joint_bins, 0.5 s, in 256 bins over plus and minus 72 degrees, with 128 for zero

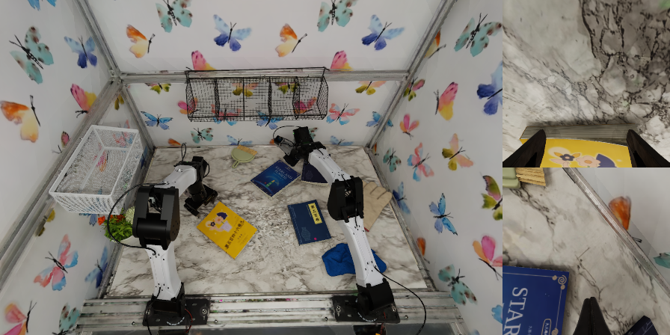R joints 17 155 143 -39 -5 -36, 637 -123 55, 59 25 -77, 69 -66 31, 0. L joints -7 116 84 -60 5 -57, 364 249 39, -3 -8 -100, 78 -63 3, 79. Camera -122 64 878, 64 -1 -77, -2 -100 0

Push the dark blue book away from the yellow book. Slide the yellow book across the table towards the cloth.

128 128 129 128 128 128 0 123 124 122 131 129 123 217
